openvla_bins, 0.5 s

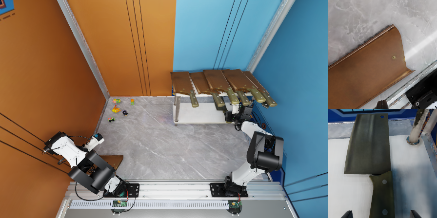R 475 35 967, 7 -22 97, 100 5 -6, 59. L -373 268 750, 33 47 82, 80 32 -50, 0. Camera 891, -1 -64 -77

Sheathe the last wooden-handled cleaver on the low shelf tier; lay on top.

130 132 151 128 128 128 160 130 144 158 128 131 122 0
